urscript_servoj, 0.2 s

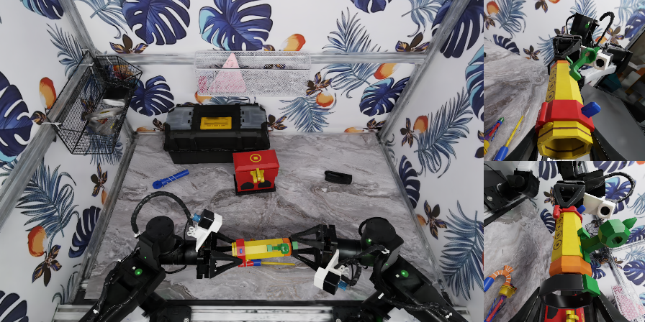R joints 32 32 23 -1 -49 -73, 128 -74 259, 15 98 -12, 43 4 90, 48. L joints -31 32 23 -3 57 -16, 108 73 260, 3 -99 -12, -90 -8 44, 48. Camera -122 54 900, 63 1 -78, 1 -100 0
servoj([0.5564, 0.5567, 0.3955, -0.0110, -0.8518, -1.2734]) # right
rq_move(122) # right
servoj([-0.5480, 0.5633, 0.4031, -0.0527, 0.9920, -0.2776]) # left
rq_move(121) # left

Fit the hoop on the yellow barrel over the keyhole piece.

servoj([0.5729, 0.5435, 0.3951, 0.0028, -0.8329, -1.2567]) # right
rq_move(242) # right
rq_move(151) # left
